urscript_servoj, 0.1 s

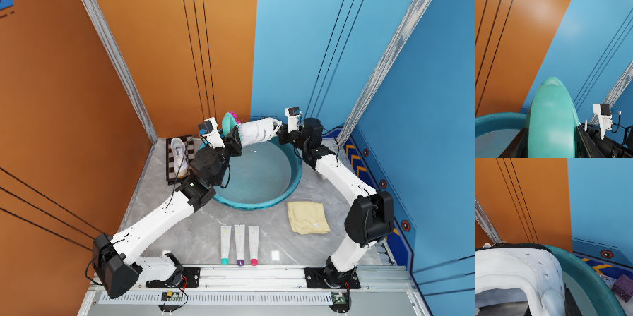R joints 16 100 87 2 -15 6, 519 -111 317, 83 51 -21, 49 -86 -16, 22. L joints -42 72 70 16 -26 -23, 362 82 444, 95 -26 16, -31 -84 45, 43. Camera -124 57 882, 64 1 -77, 1 -100 0
servoj([0.2763, 1.7459, 1.5230, 0.0278, -0.2694, 0.1023]) # right
rq_move(197) # right
servoj([-0.7329, 1.2588, 1.2166, 0.2786, -0.4546, -0.4053]) # left
rq_move(139) # left

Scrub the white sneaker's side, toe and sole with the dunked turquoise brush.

rq_move(255) # right
servoj([-0.7513, 1.3035, 1.1404, 0.4782, -0.5020, -0.3659]) # left
rq_move(255) # left
